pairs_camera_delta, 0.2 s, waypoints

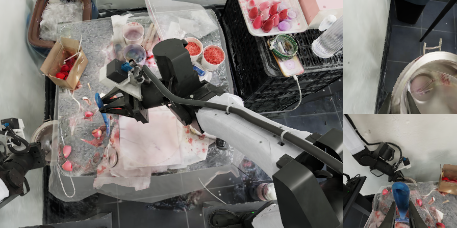R -145 -19 526, -97 20 17, -10 -89 45, 16. L -403 94 710, -15 -32 94, 98 -20 9, 18. Camera 682, 5 -29 -96

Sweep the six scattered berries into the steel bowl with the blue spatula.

R: position x=-6 y=+2 z=+4 rotation rx=-0.6 ry=+0.3 rz=-0.2 grip=-16 | L: position x=+0 y=+0 z=+0 rotation rx=+0.0 ry=+0.1 rz=+0.0 grip=-18
